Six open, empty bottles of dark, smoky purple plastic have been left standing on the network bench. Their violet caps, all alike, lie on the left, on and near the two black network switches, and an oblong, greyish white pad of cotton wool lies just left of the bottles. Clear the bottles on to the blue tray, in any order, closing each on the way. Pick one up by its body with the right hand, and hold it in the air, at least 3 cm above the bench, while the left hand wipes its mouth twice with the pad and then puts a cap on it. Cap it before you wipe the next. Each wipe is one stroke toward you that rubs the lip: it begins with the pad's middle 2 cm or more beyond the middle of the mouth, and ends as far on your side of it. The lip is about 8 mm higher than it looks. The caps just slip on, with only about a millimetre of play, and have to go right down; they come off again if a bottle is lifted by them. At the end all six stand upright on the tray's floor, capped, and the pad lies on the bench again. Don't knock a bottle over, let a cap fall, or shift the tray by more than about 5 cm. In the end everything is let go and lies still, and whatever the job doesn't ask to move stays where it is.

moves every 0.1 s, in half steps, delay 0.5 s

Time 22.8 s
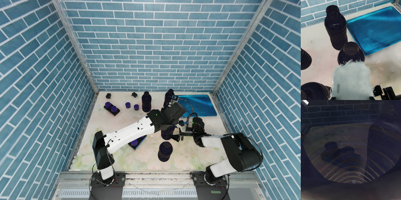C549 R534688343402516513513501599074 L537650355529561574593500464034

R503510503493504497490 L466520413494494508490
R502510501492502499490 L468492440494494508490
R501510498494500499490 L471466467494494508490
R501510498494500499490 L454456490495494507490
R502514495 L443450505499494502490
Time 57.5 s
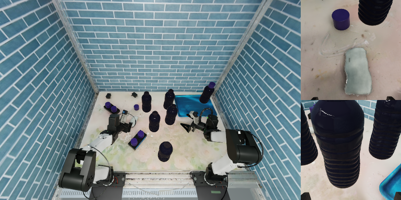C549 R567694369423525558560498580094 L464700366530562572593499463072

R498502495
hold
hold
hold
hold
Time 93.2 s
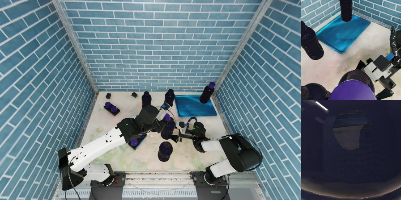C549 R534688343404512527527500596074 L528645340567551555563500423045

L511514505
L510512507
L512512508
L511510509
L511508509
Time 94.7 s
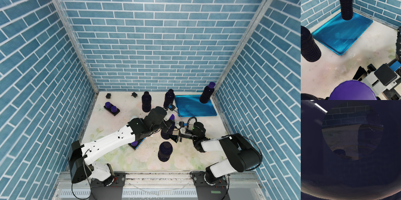C549 R534688344405513528528502596074 L535651344564553556565501424045

R497496497 L502506496484504512490
R497496497 L501508494484504512490
R497498497 L499510493484502511490
R497498497 L496510494487502510490
R499498497 L494514493489502506490
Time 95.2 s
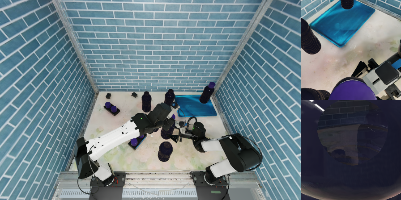C549 R534688344405513528528502596074 L536652344558563552565502424045

L494516493491502505490
L495522496492502503490
L495526496492502503490
L495530496492502503490
L495534496494502504490
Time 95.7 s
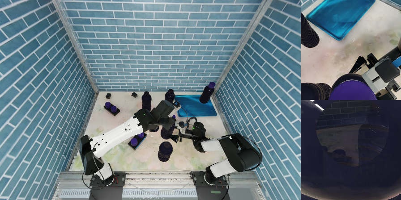C549 R534688344405513527528501596074 L536652344554569547565501424045

L496526498
R500500504 L497518501
R502500505 L498510504
R502500505 L498508504
R502500505 L497506503
R502500505 L497506503
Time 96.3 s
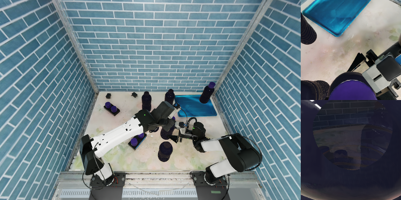C549 R534688343404512526526500597074 L536656343554571545564501423045

R502500505 L497508503
R502500505 L497506503
L497506501
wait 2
L496502498
L497502497
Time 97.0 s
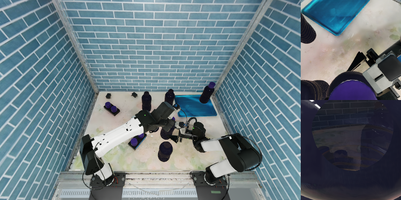C549 R534688343404512526526500597074 L536657343553572545564501423045

hold
hold
hold
hold
hold
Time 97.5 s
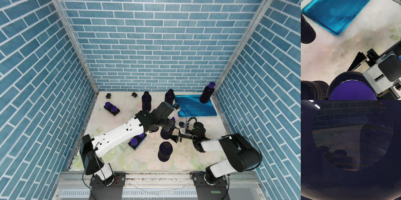C549 R534688343404513526527500596074 L536657344554571545564500423045

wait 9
L498496499499498502514
L497492501499498502514
L493478497499498502513
R501504498 L491458496
R502508496 L491440496502500495500
R500508496 L491428496505498493500
R516508507496506498490 L481434489506498492515
R532508521496512498490 L471442483506498492515
R553508534496520498490 L454458484505496493508
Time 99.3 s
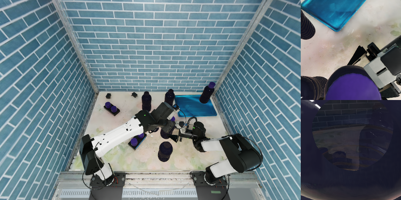C549 R534687344404512527527499596074 L534659342551574543564500423057

R566508543496526500490 L446474489505494493500
R570508544496528500490 L442500498503492497500
R571508542496528500490 L443514510503490497500
R572508541496528498490 L452516520504490495500
R573508543496528498490 L460512526508492492500
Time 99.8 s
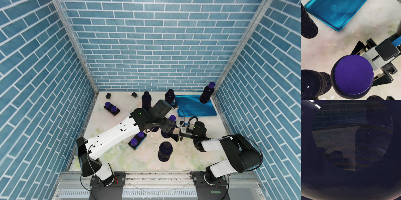C549 R536687346405512530530499595074 L530651340553573544564500423071

R573508543498528499490 L467508531511492490500
R574506546497528501490 L470508533512494488500
R574506550497530501490 L473508536512494488500
R574506555496530500490 L476506540514494489500
R576504556498530499490 L478506540514494489500
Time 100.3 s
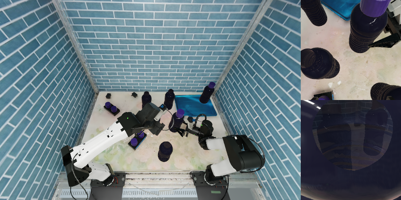C549 R551686356413512549549500587074 L516654338549575546569499428072

R578504556498532499490 L479508539514494489500
R580510555496532500490 L478508540514494489500
R580508555496532500490 L478508540516494489500
R582506556496532500490 L477508542516494489500
R581506554497532501490 L477508542515494491500
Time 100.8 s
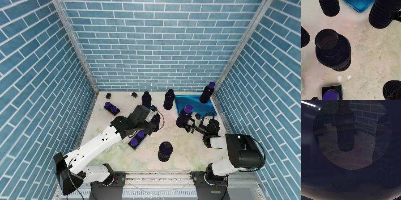C549 R566686365424511564564500576074 L506662342546574549574499433072

R582510552496532500490 L477508542515494491500
R585512551496532500490 L479508543517494492500
R587508552496532500490 L477510542517494490500
R588510552496534500490 L476510544517494490500
R587514550495534502490 L476508544517494490500
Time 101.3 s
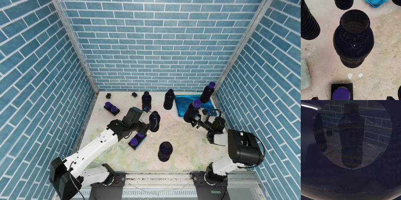C549 R581685375438511578578499563074 L497671346543573553579498439072

R588520548495534502490 L475506546517494490500
R590520549495534502490 L476506544518494493500
R590516549495534502490 L473506545518494493500
R588514552497534501490 L474506543518496493500
R588516554497532501490 L473508545518494493500
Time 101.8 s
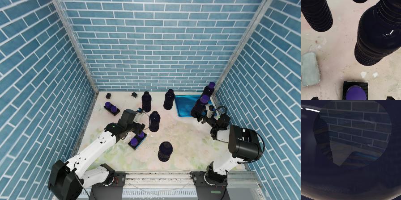C549 R596684385454511588588499547073 L488679351539572557584498445072

R587524556495532502490 L473510545518496493500
R586524558495532502490 L473512547518496495500
R581530560495530502490 L471514546518494495500
R573536557495528502490 L473514545517496497500
R556538540493522501490 L486504537517498497500
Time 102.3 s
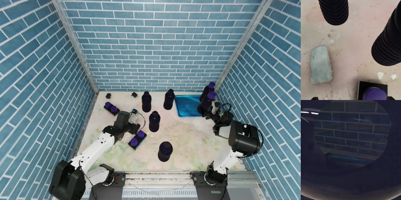C549 R612685395471511595596499529073 L480687355535571561588498452072

R543548526493518501490 L487500538517498497500
R534550517495514502490 L487498538517500497500
R530552516497512501490 L484502537514498498500
R526538511500510500490 L488500532512500499500
R521522507503508499490 L493496530513500499500
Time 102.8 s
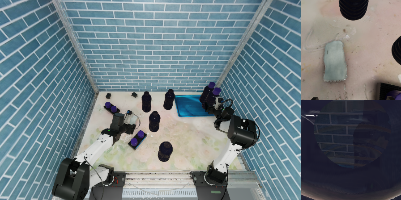C549 R625688406485511598599499515073 L471695359532569565591498458072

R519508506505506498490 L493496530513500499500
R517506505506506496490 L492498527512500499500
R515510505503506497490 L490498526512500499500
R514514504503506497490 L492496527512500499500
R512516503 L492496527512500499500
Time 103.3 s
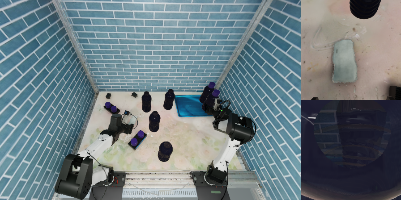C549 R628697409490515598600502510073 L467698361530567568592498461072

R512516503 L495496526512502499500
R512512503 L498492523511502500500
R510506502 L502490521511502500500
R510504502 L504486521509504500500
R510504502 L504488519509504500500
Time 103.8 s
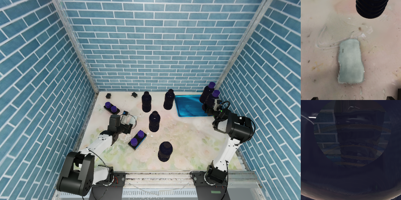C549 R629698409491514599600501509073 L465700363529566569593498464072

R510506502 L504488519509504500500
R510506502 L504488519509502500500
R508504501 L503488519509502500500
R506502501 L502486514507502499500
R504502500 L501488512
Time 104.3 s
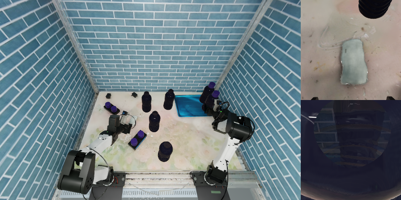C549 R629699410491513599600501509073 L464701363529566570593498464072

R503502499 L501490507
L502492505
L500492504
L500494504
L500494504
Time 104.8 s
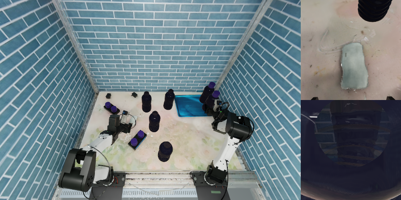C549 R630700410493512599600500507073 L464701365530564571593499463072

hold
hold
hold
L499504497
hold
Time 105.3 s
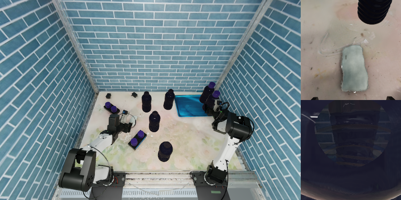C549 R630700410493512599600500507073 L464700366530563572593499462072

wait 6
R500500500497500501522
R500500500497500501522
R501492483497500501519
R501484468
R504470447494500499500
R501452435492498499500
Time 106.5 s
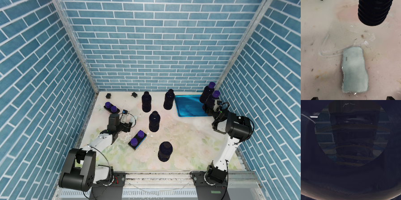C549 R630700410493512599600500507074 L464699366530562572593499462072

R496430424488496497500
R493426418482494496500
R484438417477492498500
R479456419471492502500
R454490427470486504500
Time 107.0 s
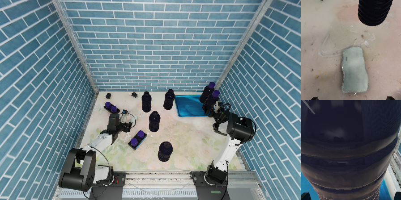C549 R632700405495516599600502505093 L464699366530562572593499462072

R430514432469480506500
R408534442474474508500
R400536449482470507500
R392532458489466506500
R390526462494464504500
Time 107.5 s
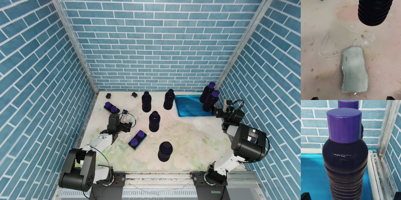C549 R634680392496521598600496504093 L464699366530562572593499462072

R391518465497464503500
R391514465499462502500
R394512464501460503500
R394514462501460503500
R396516463501460503500
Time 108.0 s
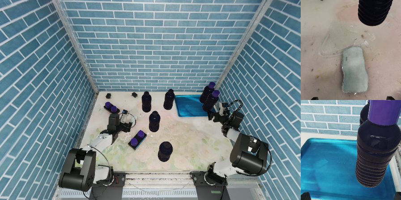C549 R620683383484531594598499517093 L464699366530562572593499462072

R394512464504460502500
R395510465504460502500
R396508463505460502500
R400506464505460502500
R401506463505460502500
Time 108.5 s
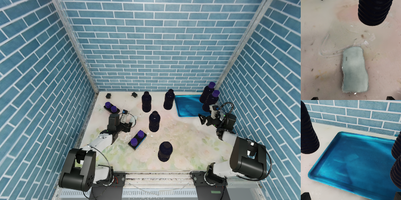C549 R602686378464532588593500537094 L464699366530562572593499462072

R401508463505460502500
R400514458503460503500
R401520456503460503500
R404522455500460504500
R406522456500460504500
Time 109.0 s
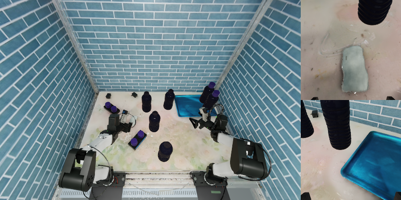C549 R584689374445531578582501557094 L464700366530563572593499462072

R406518456500460504500
R407518454500460504500
R407516452501460503500
R437510465501472503500
R442506468503474503500
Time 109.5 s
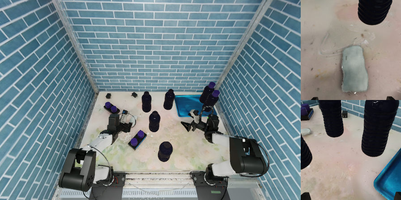C549 R566691369429529564567500574094 L464700366530563572593499462072

R446502474503474503500
R440502471503472503500
R455498478503478503500
R463496479503482503500
R467498481500484504500
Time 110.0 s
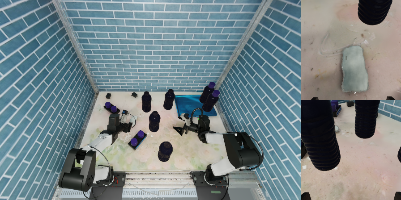C549 R551694362417529548550501587094 L464700366530563572593499462072

R463500479500482504500
R467500481500482504500
R471498483500484504500
R471496481501484503500
R471496481501484503500
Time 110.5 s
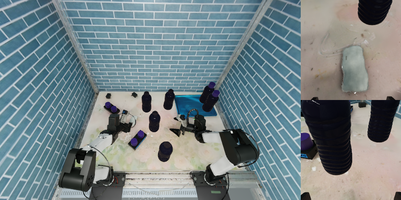C549 R544696360413528540541500591094 L464700366530563572593499462072

R471498481501486503500
R478502481498488504500
R483502484497490503500
R489500486497492503500
R490498487498492504500
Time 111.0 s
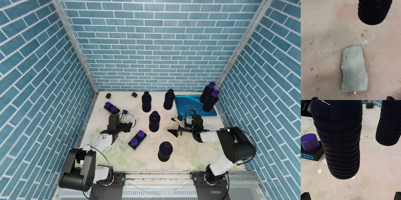C549 R539696359410527534536500593094 L464700366530563572593499462072

R490498487498492504500
R490498487497492501500
R490500487497494501500
R493500490
R498502495
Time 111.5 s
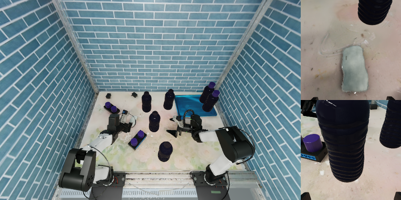C549 R537696358409527532534500594094 L464700366530563572593499462072

hold
hold
hold
hold
hold
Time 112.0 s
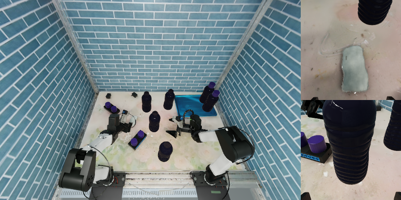C549 R536696357408526530531500595094 L464700366530563572593499462072

hold
hold
R483502508502496505500 L508512517500498500500
R467506516503492508500 L516526533
R449510521503490512500 L523534547502494501500
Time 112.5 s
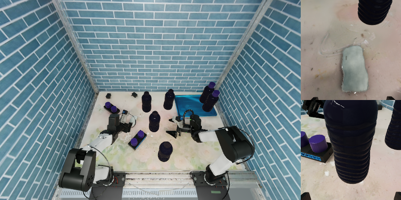C549 R536696356408526529530501595094 L464700366530563572593499462072

R441506524507488514500 L529522559508490501500
R435500524508490517500 L526504569516488498500
R435494524510490517500 L522490573521488498500
R451490518509494515500 L513480565521490498500
R460490515508496512500 L512478558521492498500
R466490513506498511500 L510480552519494497500
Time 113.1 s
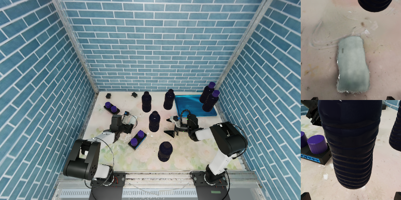C549 R531699358406525525526503596094 L466709367529569567593497463072

R466494513505498509500 L509484548516496498500
R469498510503500508500 L509486543513496499500
R476498509502500505500 L510482542514496498500
R478500510 L509480539514496498500
R483500510 L509480535513498499500
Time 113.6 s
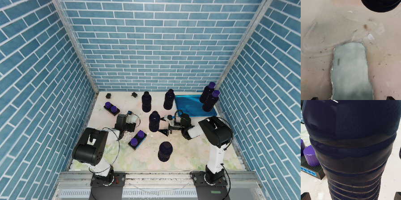C549 R521701361403517519520502598094 L469715373526568569594498466072

R483502510 L510482533513498499500
R483504510 L509484535513498499500
R484504511 L510486533512498499500
R489504510 L508480532512498499500
R495504511501506503500 L507482525511498500500
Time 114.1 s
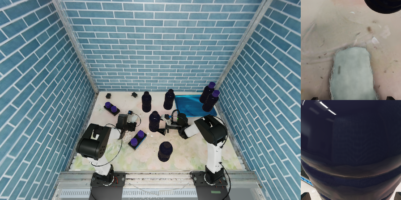C549 R515700362402514516516501599094 L470718375526567569594498467072

R498504510501506503500 L506482522509498500500
R499504508 L506482522509498500500
R499502508 L506480522509498500500
R499500508 L506480522509498500500
R499502506 L506482520509498500500
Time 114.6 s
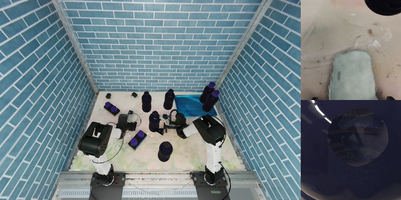C549 R512700362402514516516501599094 L470719377526566570594498467072

L504486515507498499500
L501494507
L498498504
hold
hold
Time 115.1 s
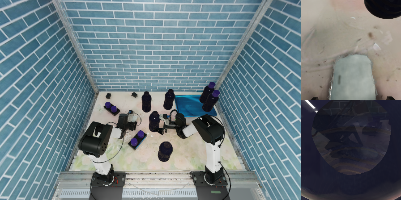C549 R512701363402513517518501598094 L470718378526565572594499467072

hold
R499502497500498500460 L500500500500500500460
R499500497500498500460 L500498500500500500460
R501500498500498500460 L500498500500500500460
R501500498500500500460 L500500500500500500466
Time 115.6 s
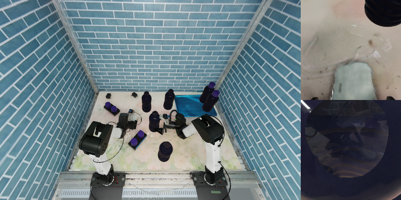C549 R512701364403512519519501598094 L471717380526563574595499467072

R501500498500500500460 L500500500500500500467
L500500500500500500467
R500482500 L500482500500500500467
R500466500 L500462500
R499454502 L503434499
